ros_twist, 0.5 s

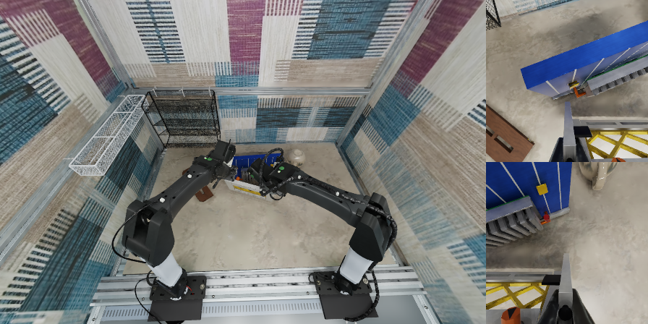R 339 -83 164, 51 -20 -83, -34 -94 2, 10. L 411 116 168, 51 -17 -84, -33 -94 -1, 10. Camera -46 56 799, 63 -1 -77, -3 -100 -1

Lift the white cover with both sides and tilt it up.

right_twist: {linear: {x: 0.018, y: -0.007, z: -0.004}, angular: {x: 0.06, y: 0.15, z: 0.00}}
right_gripper: {position: 0.006}
left_twist: {linear: {x: 0.019, y: -0.006, z: -0.005}, angular: {x: 0.05, y: 0.14, z: 0.01}}
left_gripper: {position: 0.006}
